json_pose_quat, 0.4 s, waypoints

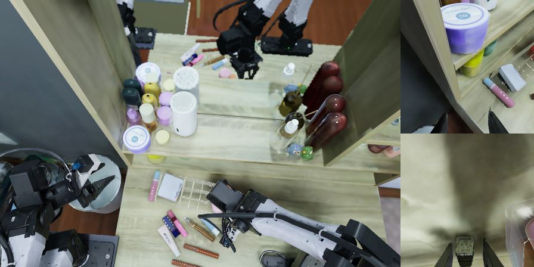R 172 -155 17, 30 -13 -94, 43 90 2, 31. L 207 237 141, 62 -62 -48, -71 -71 0, 41. Camera 16 -23 896, 40 2 -92, 8 -100 1
{"right": {"position": [0.172, -0.155, 0.017], "rotation": [0.164, 0.219, 0.961, -0.030], "gripper": 0.031}, "left": {"position": [0.207, 0.237, 0.141], "rotation": [0.193, 0.795, -0.331, 0.471], "gripper": 0.041}}

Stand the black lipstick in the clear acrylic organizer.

{"right": {"gripper": 0.009}, "left": {"position": [0.207, 0.238, 0.141], "rotation": [0.193, 0.795, -0.331, 0.470], "gripper": 0.040}}
